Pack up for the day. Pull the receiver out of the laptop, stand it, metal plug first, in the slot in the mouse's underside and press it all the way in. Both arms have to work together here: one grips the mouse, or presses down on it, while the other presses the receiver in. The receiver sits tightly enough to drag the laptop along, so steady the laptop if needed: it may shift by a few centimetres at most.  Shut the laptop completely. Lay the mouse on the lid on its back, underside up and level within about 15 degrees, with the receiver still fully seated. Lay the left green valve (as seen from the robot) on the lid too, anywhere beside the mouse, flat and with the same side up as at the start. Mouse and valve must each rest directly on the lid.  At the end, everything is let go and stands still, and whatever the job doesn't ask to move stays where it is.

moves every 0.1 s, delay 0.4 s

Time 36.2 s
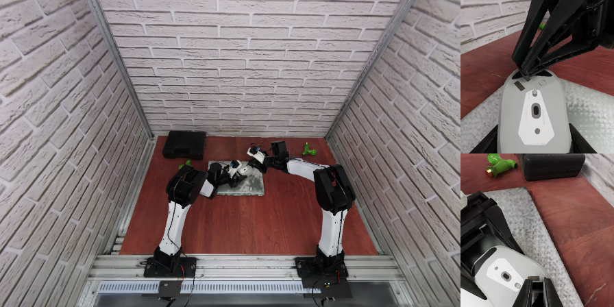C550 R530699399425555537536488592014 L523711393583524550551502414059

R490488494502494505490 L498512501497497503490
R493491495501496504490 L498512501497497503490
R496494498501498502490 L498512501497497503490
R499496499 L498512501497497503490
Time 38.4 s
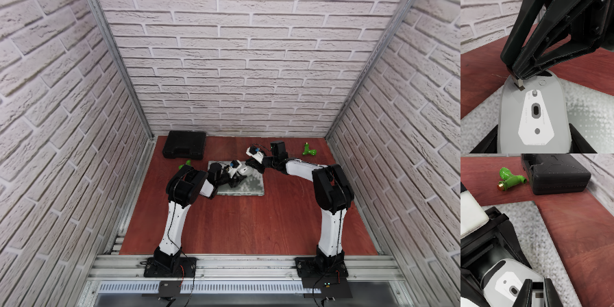C550 R527697398419548533531489594014 L523711393583524550551502414059

R503501503 L498512501497497503490
R503501503 L498512501497497503490
R503501503 L497512501497497503490
R503501503 L497512501497497503490
R502501502 L498512501497497503490
L498512501497497503490
L498512501497497503490
L498512501497497503490
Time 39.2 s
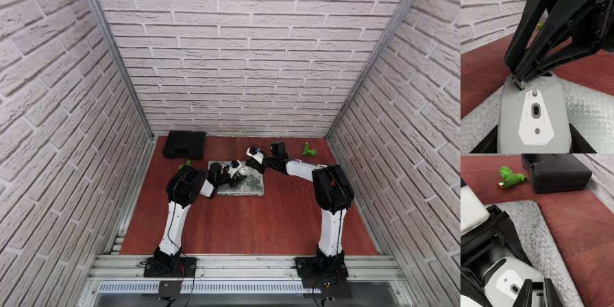C550 R527698398419548533532489594014 L523711393583524550551502414059

L498512501497497503490
L498512501497497503490
R499502499 L497512501497497503490
R499502499 L497512501497497503490
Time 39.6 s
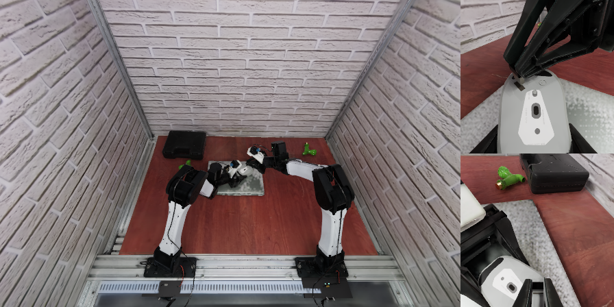C550 R528698398419548534532488594014 L523711393583524550551502414059

R499502500 L497512501497497503490
L498512501497497503490
L498512501497497503490
R500504500 L498512501497497503490
R501506501 L498512501497497503490
R502509501 L498512501497497503490
R502512501 L498512501497497503490
R502513501 L498512501497497503490
R503514501 L497512501497497503490
R502510501 L497512501497497503490
R502507501 L497512501497497503490
R501504501 L498512501497497503490
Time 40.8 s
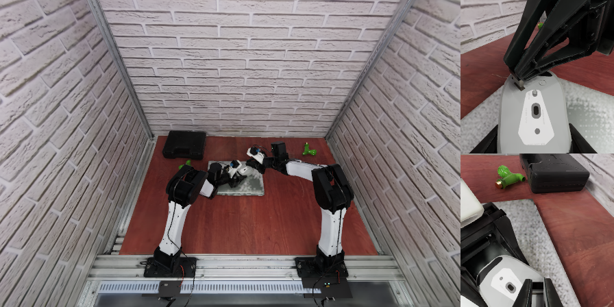C550 R528699398419548533532488594014 L523711393583524550551502414059

R501503501 L498512501497497503490
R501504501 L498512501497497503490
R502504501 L498512501497497503490
R501503500 L498512501497497503490
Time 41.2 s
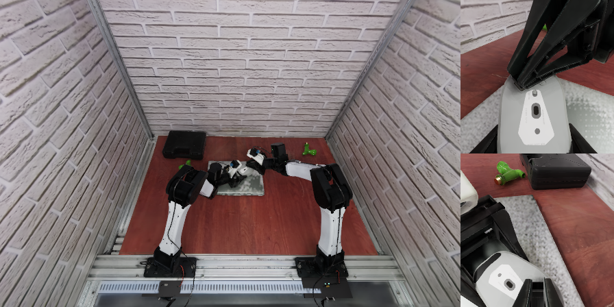C550 R528701399419548533532488594014 L523711393583524550551502414059

L497512501497497503490
L497512501497497503490
L498512501497497503490
L498512501497497503490
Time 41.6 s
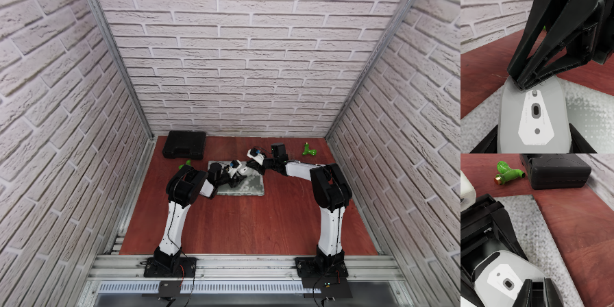C550 R528701399419547533531488594014 L523711393583524550551502414059

L498512501497497503490
L497512501497497503490
L498512501497497503490
R501504500 L498512501497497503490
R501506501 L498512501497497503490
R502508501 L497512501497497503490
R502510501 L497512501497497503490
R503512500 L498512501497497503490
R503514500 L498512501497497503490
R503514500 L498511501497497503490
R503513501498501498490 L498512501497497503490
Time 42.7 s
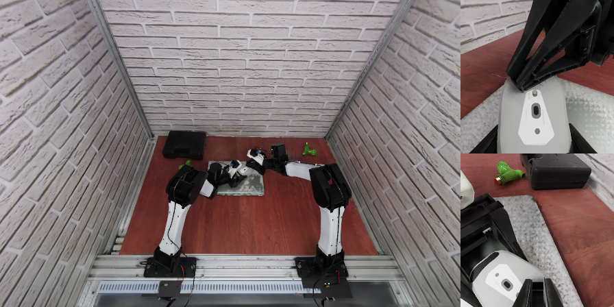C550 R528702399418546533531488594014 L523711393583524550552502414059

R503513501497502497490 L498512501497497503490
R503513501497502497490 L498512501497497504490
R503513501497502497490 L497512501497497504490
R503511501498502497490 L497512501497497504490
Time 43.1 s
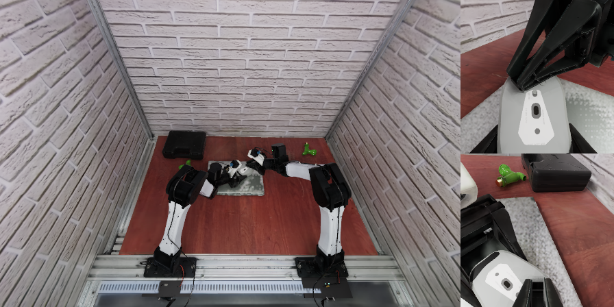C550 R528702399417545533530487595014 L523711393583524550552501414058

R503511501498502497490 L497512501497497504490
R502510500498502497490 L498512501497497504490
R502510500498502497490 L497512501497497504490
R502509500498502497490 L497512501497497504490
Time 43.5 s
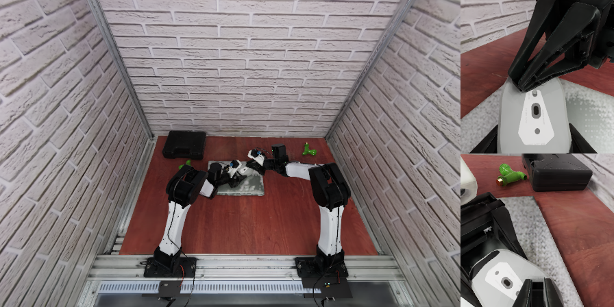C550 R528703399417545532530488595014 L523711393583525550552501414058

R503509500498502498490 L497512501497497504490
R503510500498502498490 L498512501497498504490
R503509500498502498490 L498512501497497504490
R502509500498501498490 L498512501497497504490
R502509500498501498490 L498512501497497504490
R502509500498501498490 L497512501497497504490
R502509500498501498490 L497512501497497504490
R502509500498501498490 L497511501497497504490
R501507500498501498490 L497512501497497504490
R501505499498501498490 L497512501497497504490
R501505499498502498490 L497512501497497504490
R502506500498502498490 L497512501497497504490
R502506500498502498514 L498512501497497504490
R503506500498502498514 L498512501497498504490
R502506500498502498512 L498512501497497504490
R501506497497501498500 L497512501497497503490
R501506497497500498500 L498512501497497503490
R502505498497501499500 L497512501497497503490
R501500498 L498512501497497503490
R500495497 L498512501497497503490
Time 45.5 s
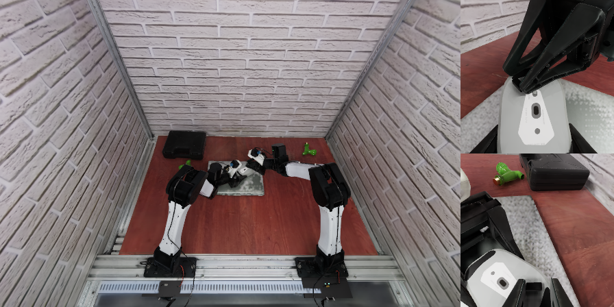C550 R529702400417545534531486594026 L523711393583525550552502414058

R500489496 L498512501497497503490
R501484495 L497512501497497503490
R501478494 L497512501497497503490
R502472493 L498512501497497503490
R502472494 L498512501497497503490
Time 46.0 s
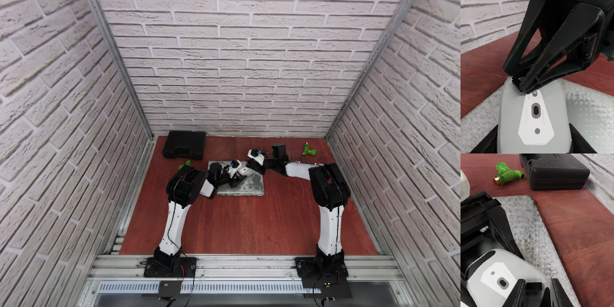C550 R529703400418546533531487594026 L523711393583525550552502414058

R500472496 L498512501497497503490
R498473498503498503500 L498511501497497503490
R497472498504498503500 L497512501497497503490
R497472499504498503500 L497512501497497503490
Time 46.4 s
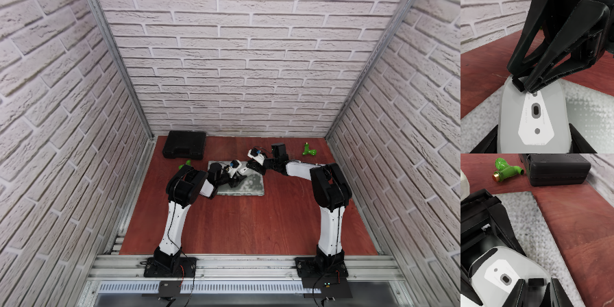C550 R530702399420550533532490594027 L523711393583525550552502414058

R497473499504498504500 L498512501497497503490
R497474500504498504500 L498512500497498503490
R496475502506498504500 L498512501497497503490
R495475503507498504500 L498512501497497503490
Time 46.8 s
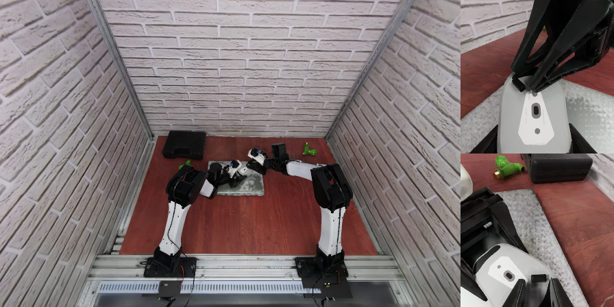C550 R530702398421551532532491594027 L523711393583525550552502414058

R495477505507498504500 L498512500497498503490
R495481505506498504500 L498512501497497503490
R495486504505498504500 L498512501497497503490
R496490504504498503500 L498512500497497503490
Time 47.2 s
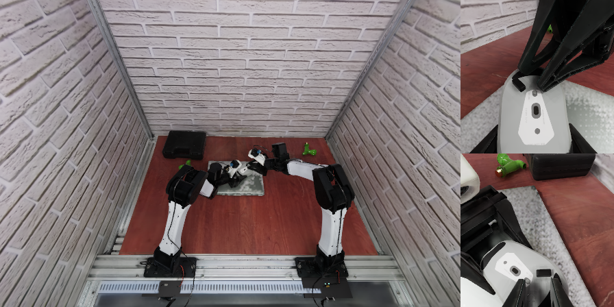C550 R531701397421553532533492594027 L523711393583524550552502414058

R497493503503499502500 L497512501497497503490
R498495502 L497512501497497503490
R499498501 L498512501497497503490
L498512501497497503490
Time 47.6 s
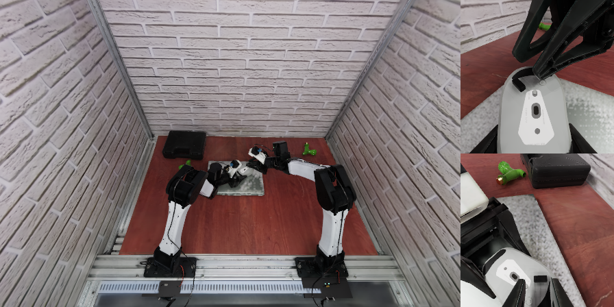C550 R530698397419550533532489594027 L523711393583524550552502414058

L498512501497497503490
L497512501497497503490
L497512501497497503490
R497505501499500500473 L498512501497497503490
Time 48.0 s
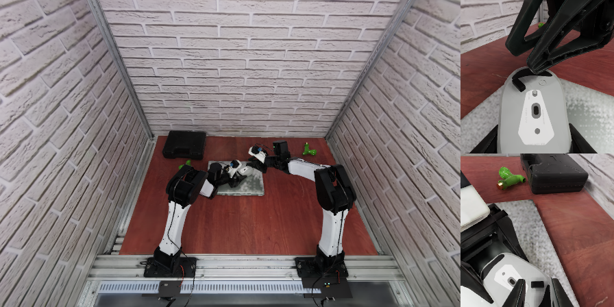C550 R529696398419548533531488594027 L523711393583524550552502414058

R494508503499500500473 L498512500497498503490
R492511504499500500491 L498512501497497503490
R490517504 L498512501497497503490
R492524503 L498512500497498503490
R495529502496501498500 L498512501497497503490
R498531501496501498500 L498512501497497503490
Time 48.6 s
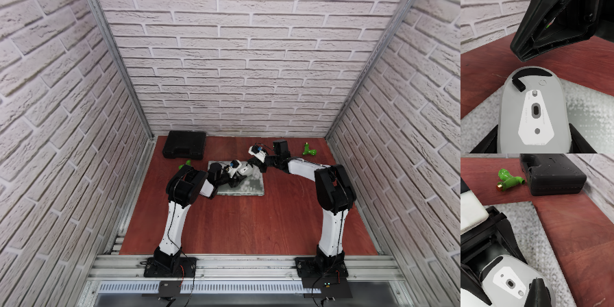C550 R529694399418546534531487594000 L523711393583524550552502414058

R500530501496501498500 L498512500497498503490
R501530500496501498500 L498512501497497503490
R502533499495501498500 L498512500497497503490
R503534498495501497500 L498512500497498503490
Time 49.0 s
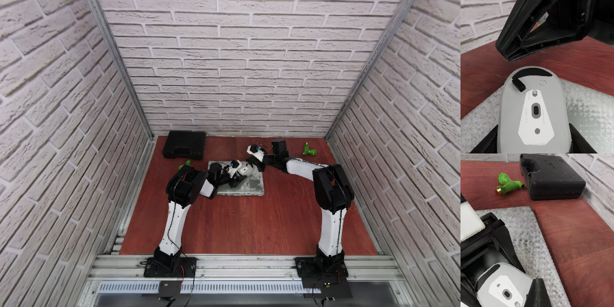C550 R527695400418545534531486594000 L523711393583524550552502414058

R504535497494501497500 L497512501497497503490
R504534496494501497500 L498512501497497503490
R504533496494501497500 L499512500497498503490
R502524495494501497500 L498512500497498503490
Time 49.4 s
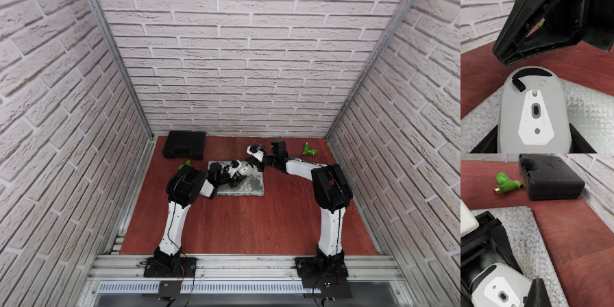C550 R527696401417544535531484594000 L523711393583524550552502414058

R500516494494501497500 L498512501497497503490
R499508493494501497500 L498512500497498503490
R498500493494501497500 L498512500497498503490
R498499495495501498500 L498512501497497503490
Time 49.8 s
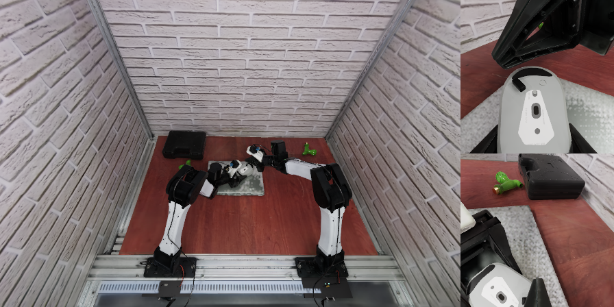C550 R527697401417544535531484594000 L523711393583524550552502414058

R498498496497501498500 L499511500497498503490
R500501497498502498500 L498512500497498503490
R500505497497502498500 L498512501497497503490
R500506497497502498500 L498512500497498503490
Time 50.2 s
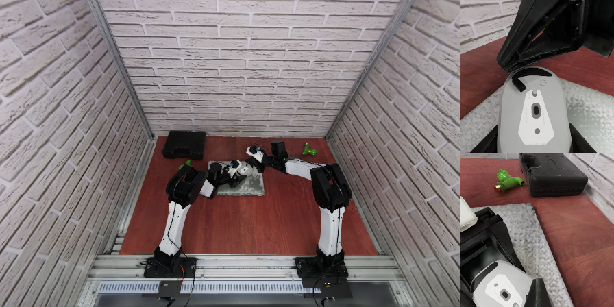C550 R526697400418546533530487594000 L523711393583524550552502414058

R501507497497501498500 L499512500497498503490
R501506498498501498500 L498512500497498503490
R501505499 L499512500497498503490
R501503499 L498512500497498503490
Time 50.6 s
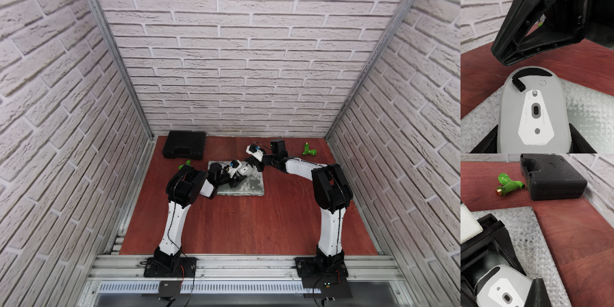C550 R526695400418546533531488594000 L523711393583524550552502414058

R501502499 L499512500497498503490
L499512500497498503490
L499512500497498503490
L498512500497498503490
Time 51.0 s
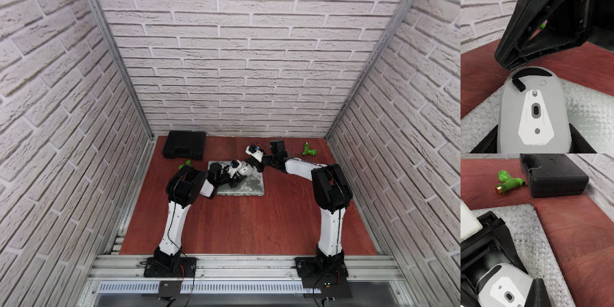C550 R526696400419548533531488594000 L523711393583525550552502414058

R509492496500500500528 L499503500498499502490
R517484492500500500528 L500494500500500500490
R525476489500500500540 L500495500
R529473488500499500540 L500495500
R530476487499498500540 L500495500
R528482484498497500535 L500495500
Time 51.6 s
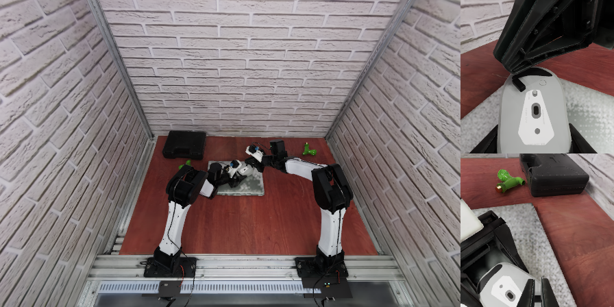C550 R527695398419548533532489594027 L523711393583525550552502414058

R526485482497496500521 L500495500500500500535
R525486481497496500508 L500495500500500500535
R517492484497496501500 L497488498500500500529
R508498488497496501500 L495481496
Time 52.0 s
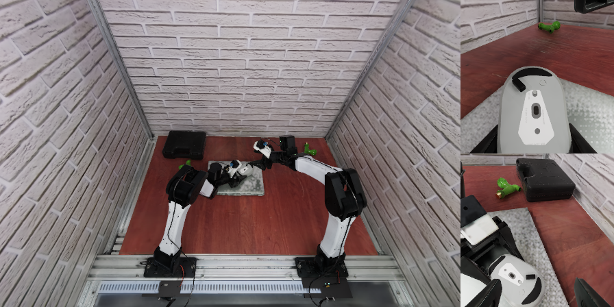C550 R536683397420547537534486593084 L523711393583525550552502414058

R501505492497496501500 L488474492
R500508494497496501500 L482466491
R499507496498497501500 L477457490504500497500
R499506497498497501500 L476449490505501495500
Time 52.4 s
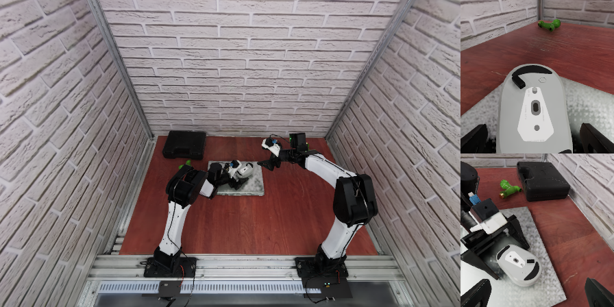C550 R543677394420548537534486593092 L522712392582527550552501415092

R499506497499498501500 L475443499498493495460
R499506498 L474438509491485495460
R500506500 L474433517486477496471
R500504501 L471431522485472497491
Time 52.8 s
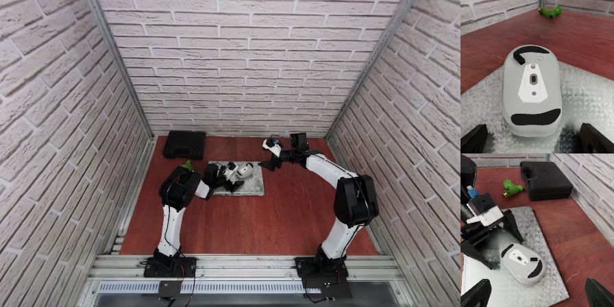C550 R543677393419548535533487594092 L514713386579536549554496416092

R500503502 L468433527484469498495
R501503502 L466435529484467499500
R501503502 L463440528484466501500
R501503502 L461443526484465502500
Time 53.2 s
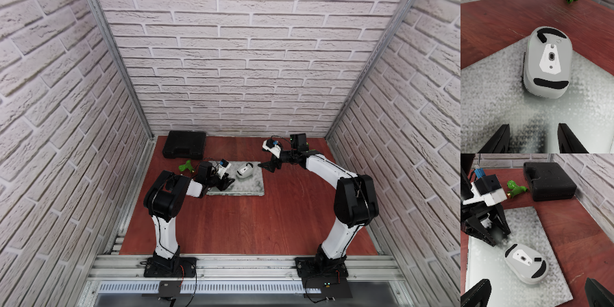C550 R543678392418548533531488594092 L503708384565556551572476434045

R501503502 L459447525485464503500
R500502501 L458451525487463504500
L457461525487462506500
L456473524486462507500
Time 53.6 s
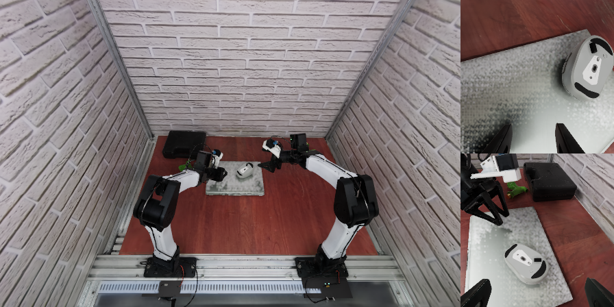C550 R543678392418548533531488594092 L492704388545574549589469465044

L455481523486462509500
L455483522488461511500
L455484524491462513500
L455486524492463515500
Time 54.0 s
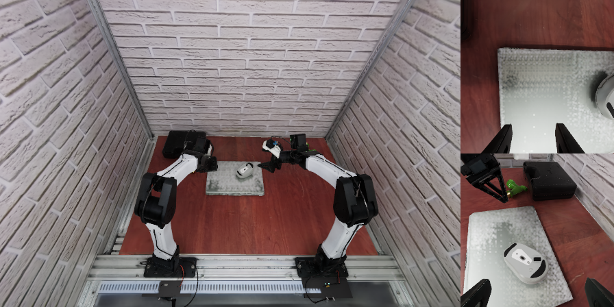C550 R543679392419548533531488594092 L479699391520590539597477505044

L446493526499474510500
L436498529506483506500
L451491525511491502500
L474482528515496500500
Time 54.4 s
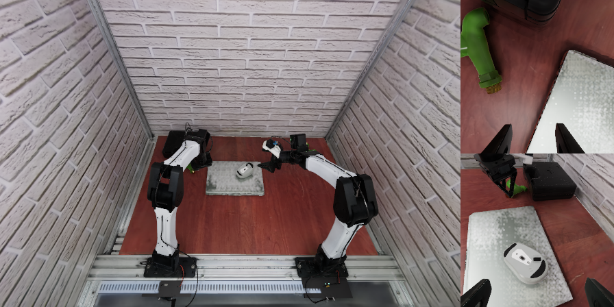C550 R543679392419548533531488594092 L466704394493598516591500542044

L497477530517501500500
L510475531517503499500
L509474531518502499500
L508474532518501499500
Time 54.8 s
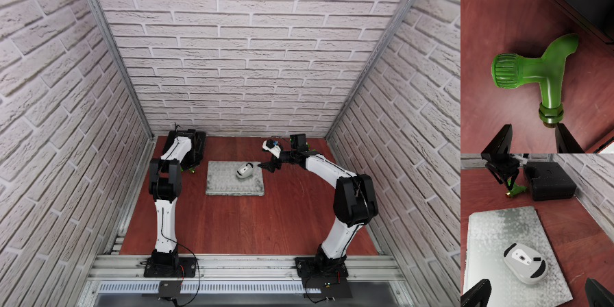C550 R543679392419548533531488594092 L447710394484599505582510557044

L506474531517501499500
L504475527515501499500
L502476523514500499500
L501480517511500499500
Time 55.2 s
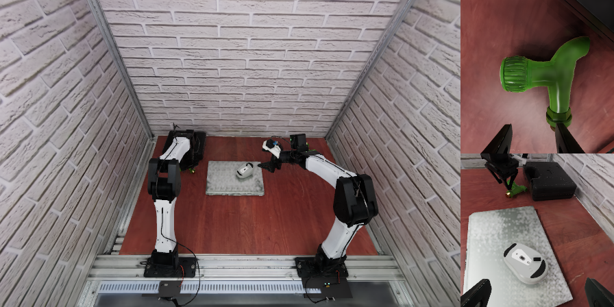C550 R543679392419548533531488594092 L448710394484599506583510555044

L500487511507500500500
L500496505
L500502501
L500504499
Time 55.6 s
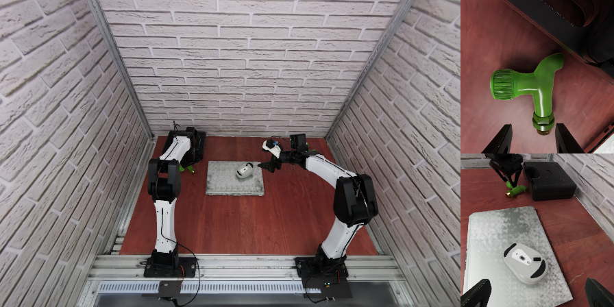C550 R543679392419548533531488594092 L449705400485597517583503555044

L500504498
L500504498
L500504498
L500504498
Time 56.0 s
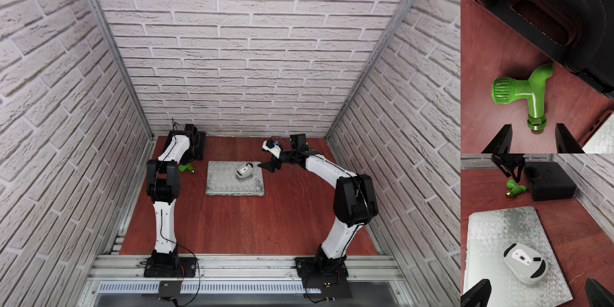C550 R543679392419548533532488594092 L449703402485597521584501555044

L500504498
L500504498
L500504498
L500504498
L501513499
L501523499499499500500
L501532499
L501539499499498500500
L501539502
L501539504
L501528504
L501518504
L501510503
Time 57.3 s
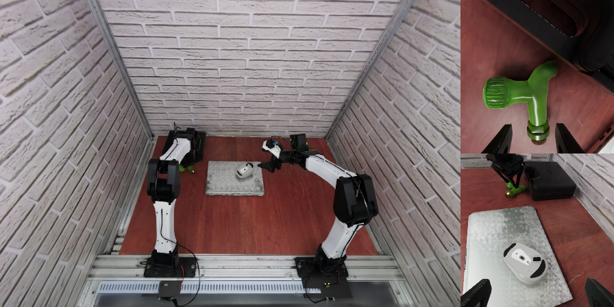C550 R543679392419548533532488594092 L449711401485597519584502555044

L500508501
L500509500
L500509499499497499500
L500509498
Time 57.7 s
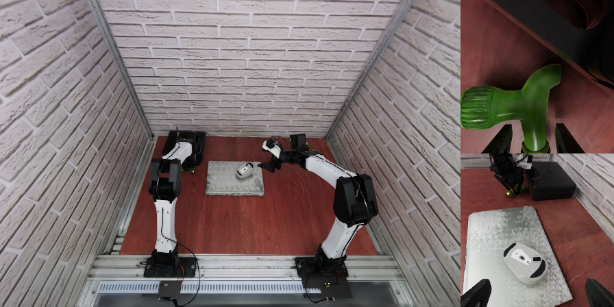C550 R543679392419548533532488594092 L450716402485597520584502555044

L500508497
L500504498
hold
hold
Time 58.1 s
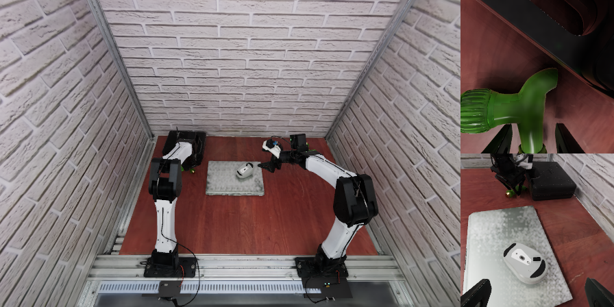C550 R543679392419548533532488594092 L450717402485597521583501556044

hold
L500499500500500500460
L500499500500500500460
L500499500500500500476
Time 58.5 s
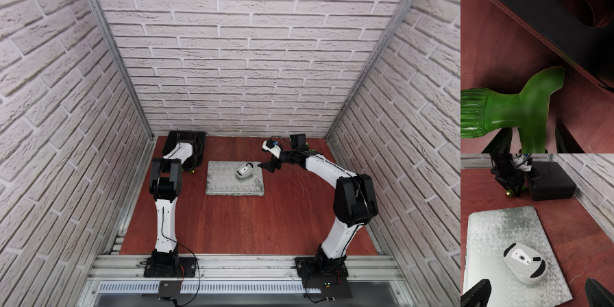C550 R543679392419548533532488594092 L450718402485597520582502557044

L500499500500500500475
L500500500500500500475
L504475495500502500490
L509450490500504500490
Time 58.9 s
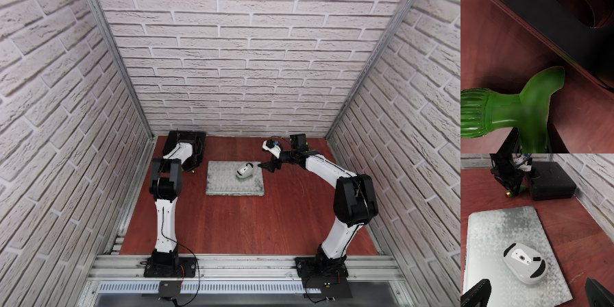C550 R543679392419548533532488594092 L450718401484597518582503557026

L529439485501512500490
L548430482503519499490
L566439482506524498490
L574453481506526498490
L574471480504526498490
L572482479503525499490
L564498482503520499490
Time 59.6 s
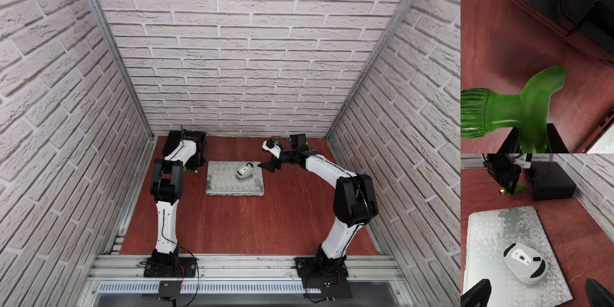C550 R543679392419548533532488594092 L462708395487598517589504545026

L559511485503516499490
L537519493503509498490
L519522501503504498490
L506520506503501498490
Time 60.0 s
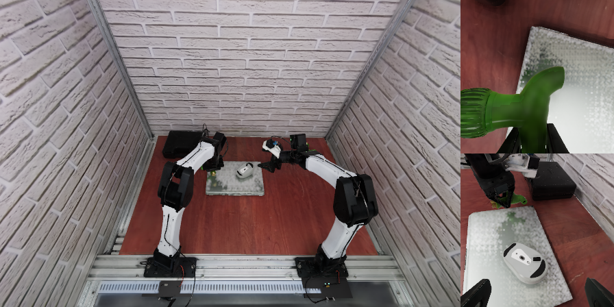C550 R543679392419548533532488594092 L487705389493597521598503519026

L500514509504499498490
L500504510504499498490
L500500509504499498490
L499499506
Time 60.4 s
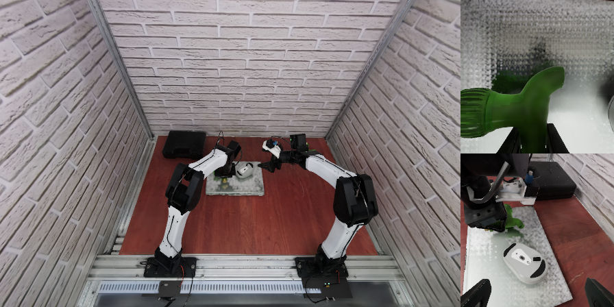C550 R543679392419548533532488594092 L497713384494598521599503510026

L498499505
L498499504502499499519
L497499504502499499519
L497499504501499500517
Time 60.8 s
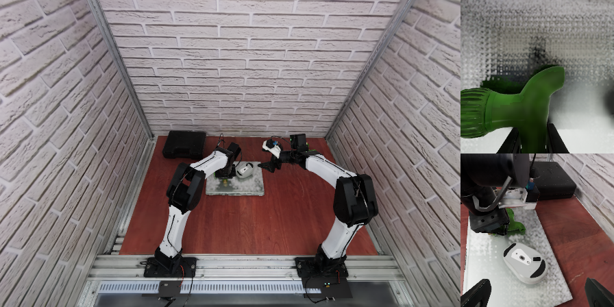C550 R543679392419548533532488594092 L498714386496597523599502510026

L497498502
L498498501
L499498501
L500486501
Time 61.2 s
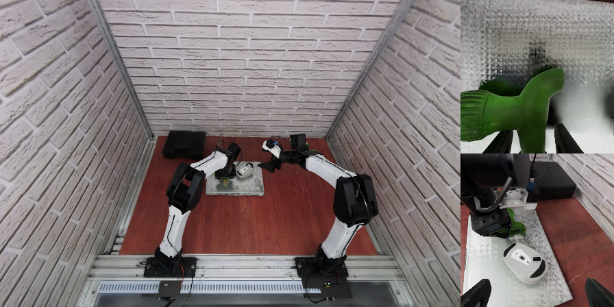C550 R543679392419548533532488594092 L497714386496597524599501511043

L500475501
L500464501
L499459500
L493457492500500500540
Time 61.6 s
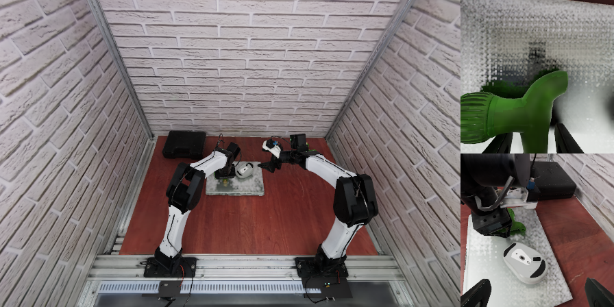C550 R543679392419548533532488594092 L497713387496597524599502511043

L487454486500500500540
L480450479500500500530
L477445476501501500510
L483458480501501500505
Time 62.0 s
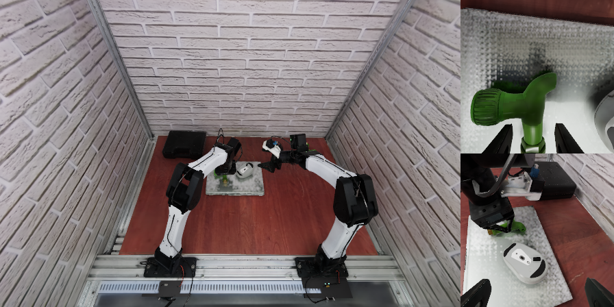C550 R543679392419548533532488594092 L497705387496597524599502511072

L489476484
L495493489498502501500
L496500491497502502500
L497499493498502501500
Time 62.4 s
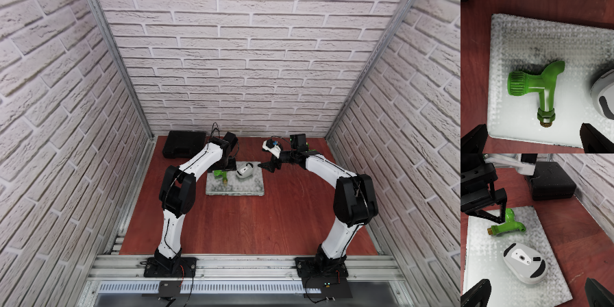C550 R543679392419548533532488594092 L492692384497596526599500513092

L498498494
L499498495
L499496497
L500495499
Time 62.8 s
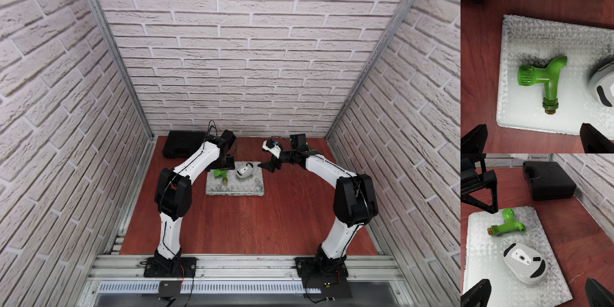C550 R543679392419548533532488594092 L491691382496597525599501513092

L501495499
L501496500
L501497500
hold
